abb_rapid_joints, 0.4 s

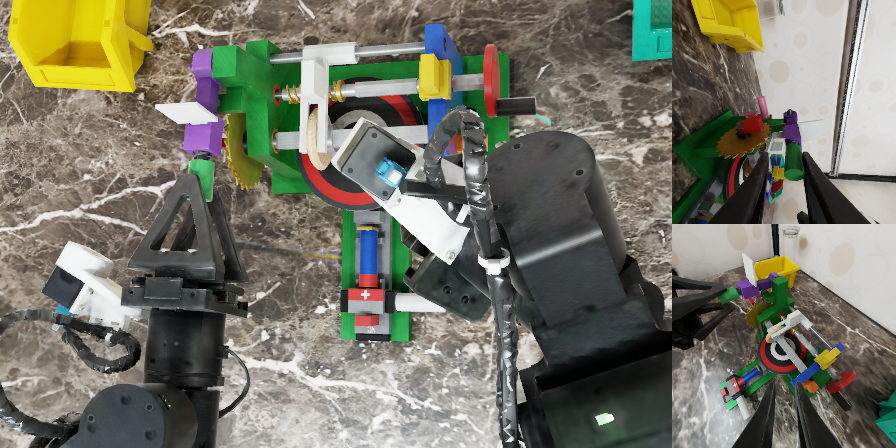R joints 22 87 61 -14 -26 -21, 363 -75 176, 47 67 -58, 82 -57 0, 22. L joints -49 92 33 47 -48 -91, 355 100 164, 99 2 -12, 12 -13 98, 35. Camera 299 -189 692, 7 32 -95, 3 -95 -32
T_ROB_R: MoveAbsJ [22.0,86.9,60.6,-13.7,-26.4,-20.7], vmax, fine, tool0;
T_ROB_R: g_MoveTo 21.6;
T_ROB_L: MoveAbsJ [-48.6,92.1,32.9,47.3,-48.0,-91.3], vmax, fine, tool0;
T_ROB_L: g_MoveTo 34.9;

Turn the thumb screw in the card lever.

T_ROB_R: g_MoveTo 22.1;
T_ROB_L: MoveAbsJ [-48.5,92.5,34.3,47.8,-47.7,-90.0], vmax, fine, tool0;
T_ROB_L: g_MoveTo 34.3;
